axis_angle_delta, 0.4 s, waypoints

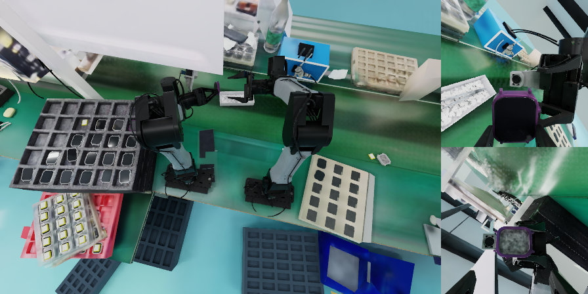R 356 55 177, 1 97 -26, -79 -15 -59, 72. L 340 124 155, 57 -81 -12, -46 -44 77, 41. Camera -120 14 765, 34 6 -94, 17 -98 0

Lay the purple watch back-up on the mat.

right position: 0.2 3.1 -1.0; rotation: -0.18 -0.29 0.94 1.0; gripper: 7.2
left position: 0.0 0.0 0.0; gripper: 3.6
